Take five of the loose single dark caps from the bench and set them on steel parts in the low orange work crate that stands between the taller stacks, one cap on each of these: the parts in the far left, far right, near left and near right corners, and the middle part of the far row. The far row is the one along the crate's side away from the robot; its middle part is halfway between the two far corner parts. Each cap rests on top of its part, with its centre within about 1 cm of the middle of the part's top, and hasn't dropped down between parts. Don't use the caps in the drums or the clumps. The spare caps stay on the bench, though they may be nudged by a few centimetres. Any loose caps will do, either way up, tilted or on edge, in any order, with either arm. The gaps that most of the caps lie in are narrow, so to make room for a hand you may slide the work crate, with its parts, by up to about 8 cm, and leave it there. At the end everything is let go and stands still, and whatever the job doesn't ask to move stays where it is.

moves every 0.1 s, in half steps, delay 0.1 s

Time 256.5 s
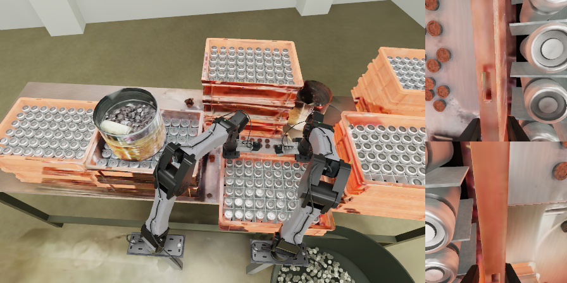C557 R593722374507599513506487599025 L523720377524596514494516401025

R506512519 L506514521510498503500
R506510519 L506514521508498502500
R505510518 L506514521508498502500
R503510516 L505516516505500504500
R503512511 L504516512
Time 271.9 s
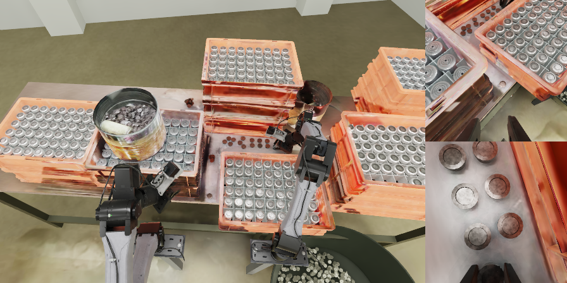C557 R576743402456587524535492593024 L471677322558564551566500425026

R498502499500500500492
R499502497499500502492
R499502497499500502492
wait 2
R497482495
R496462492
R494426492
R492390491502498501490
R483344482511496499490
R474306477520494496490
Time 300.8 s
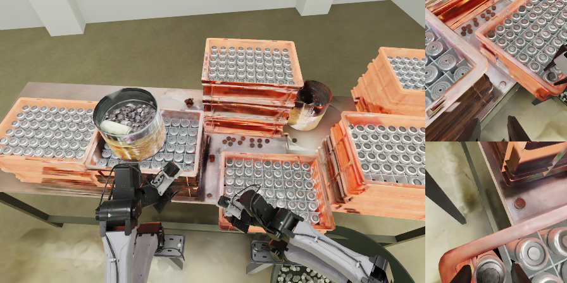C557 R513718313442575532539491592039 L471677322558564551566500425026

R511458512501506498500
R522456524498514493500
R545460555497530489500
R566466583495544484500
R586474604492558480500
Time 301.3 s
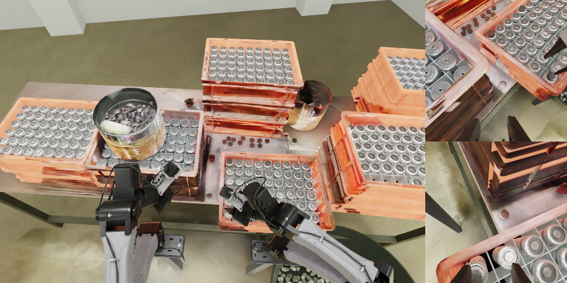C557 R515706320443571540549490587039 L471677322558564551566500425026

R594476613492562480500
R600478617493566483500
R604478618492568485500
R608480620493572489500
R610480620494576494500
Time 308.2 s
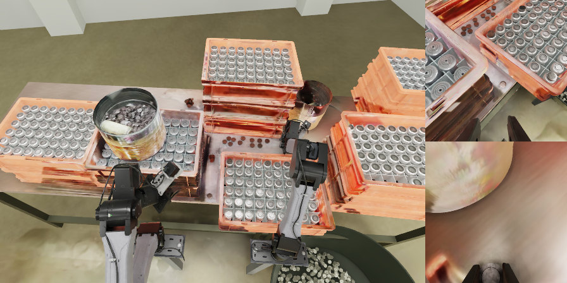C557 R604743411548569555571506430022 L471677322558564551566500425026

R498346455500496494490
R498314441505496491490
R496332402506494489490
R492374363499494491490
R487434336493496496490
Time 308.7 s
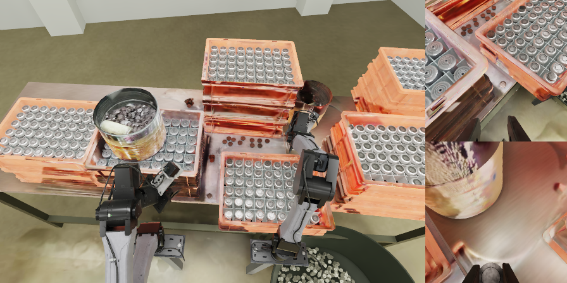C557 R603717401548567557573505432022 L471677322558564551566500425026

R483462334496496499490
R482478355501498503490
R485484377508498502490
R488492414510500503490
R490504434510500503490
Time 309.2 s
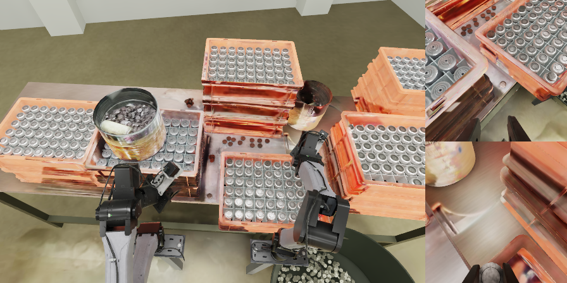C557 R600711372547568556574504432022 L471677322558564551566500425026

R494510460510500501490
R495514475508500501490
R500504494511500497490
R503496505514500496490
R504494508515502494490
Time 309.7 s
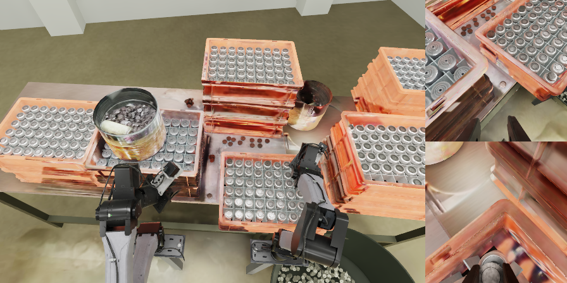C557 R599718363545571554573505432022 L471677322558564551566500425026

R504496506514502496490
R504494506512502496490
R504492506512502496490
R505492504509502497490
R503492503509502497490
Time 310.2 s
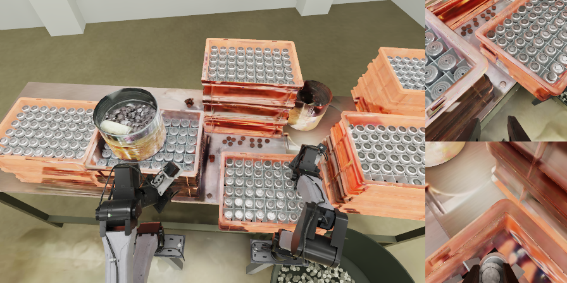C557 R599718364545570555574506432022 L471677322558564551566500425026

R503490503509502497490
R503490503509502497490
R504492501507502498490
R504492501
R503492499
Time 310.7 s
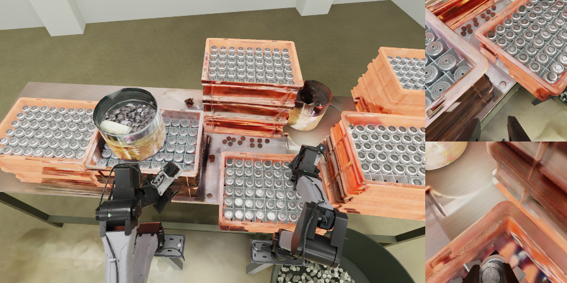C557 R599718364546568557574507433022 L471677322558564551566500425026

R503492499
R503492499
R502492501
R502494501
R502496501
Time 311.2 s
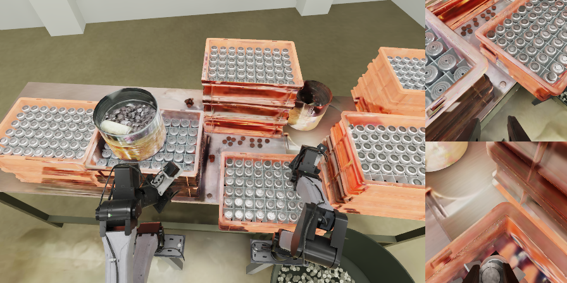C557 R599718364546568557573507433022 L471677322558564551566500425026

hold
hold
R500498500501500498518
R500498500500500500518
R500498500500500500514
hold
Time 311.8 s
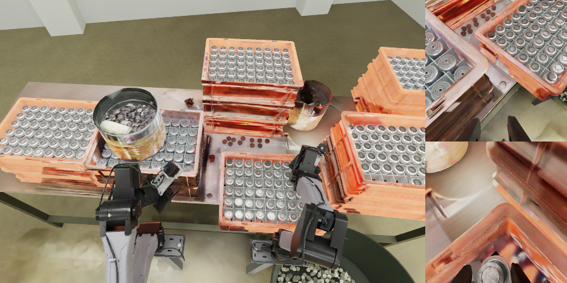C557 R599717364546567558573507433039 L471677322558564551566500425026

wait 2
R501488498
R502478494497502501500
R494462504499506502500
R486448517499510504500
R462450546499516508500
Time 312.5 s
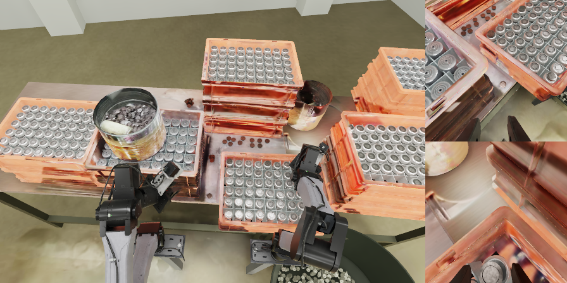C557 R599714364547567558572508432040 L471677322558564551566500425026

R435460565498520512500
R411488578494526517500
R402510575489534520500
R397524565487538519500
R395528558488540517500
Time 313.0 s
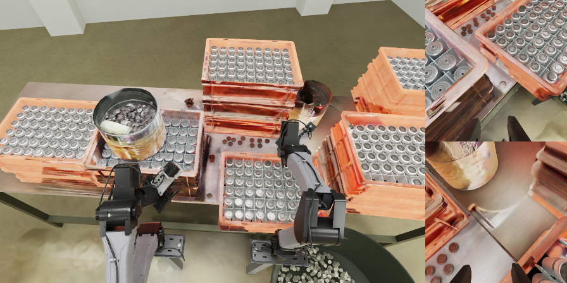C557 R582704383545568558566518427040 L471677322558564551566500425026

R391540550487538515500
R390548548486534512500
R385564542485530508500
R384574538484526505500
R387592530484520503500
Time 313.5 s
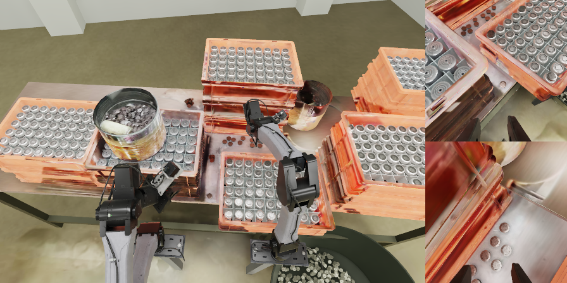C557 R556707401544574551552526419040 L471677322558564551566500425026

R391604525485516501500
R417612511484512499500
R436614502483510494500
R468604489484508492500
R486594485484506491500
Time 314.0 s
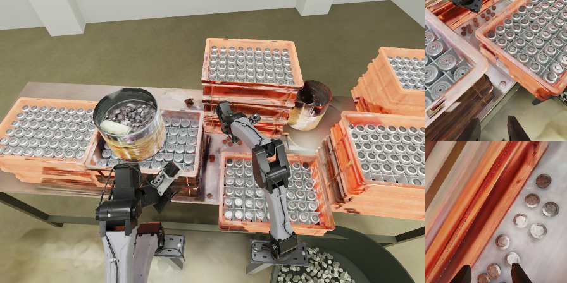C557 R534724410541578548546527415040 L471677322558564551566500425026

R499578479487504489500
R504572476487502489500
R503562478487502489500
R503556478487500487500
R502550480487500487500
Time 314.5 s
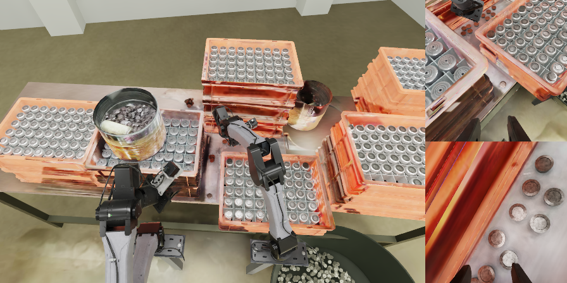C557 R534731409543579545544525414040 L471677322558564551566500425026

R502544480489500488500
R503544478487500487500
R505544478487500487500
R504540480489500490500
R506526483490500492500
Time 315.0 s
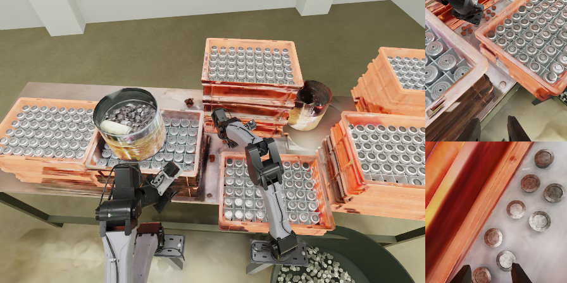C557 R533735408544579543544523413040 L471677322558564551566500425026

R506508489495500496500
R504498495
R504498495
R504498495
R504498495
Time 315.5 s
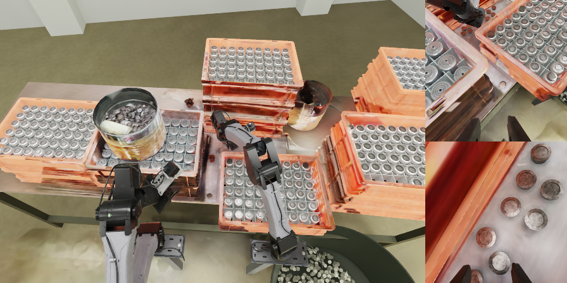C557 R533737407546578542545520413040 L471677322558564551566500425026

R501498496
R501496498
R500494500
R499496502
R499494502
